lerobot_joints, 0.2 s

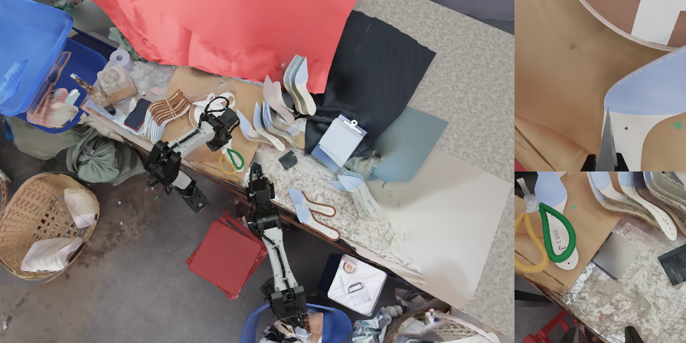R joints 62 98 80 -28 3 3, 233 106 196, 37 59 -71, 85 -53 0, 30. L joints 8 85 55 -60 -6 -77, 235 361 74, -1 10 -100, 100 -8 -2, 11. Camera 75 -70 1344, 15 17 -97, 74 -67 0
{"right_j1.pos": 61.6, "right_j2.pos": 97.7, "right_j3.pos": 80.1, "right_j4.pos": -28.0, "right_j5.pos": 2.9, "right_j6.pos": 2.9, "right_grip.pos": 32, "left_j1.pos": 8.3, "left_j2.pos": 85.1, "left_j3.pos": 54.9, "left_j4.pos": -59.7, "left_j5.pos": -5.7, "left_j6.pos": -77.3, "left_grip.pos": 12}

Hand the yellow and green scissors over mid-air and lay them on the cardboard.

{"right_j1.pos": 61.9, "right_j2.pos": 97.6, "right_j3.pos": 80.5, "right_j4.pos": -29.0, "right_j5.pos": 3.2, "right_j6.pos": 3.0, "right_grip.pos": 31, "left_j1.pos": 16.4, "left_j2.pos": 83.1, "left_j3.pos": 50.5, "left_j4.pos": -56.2, "left_j5.pos": -4.6, "left_j6.pos": -67.5, "left_grip.pos": 0}
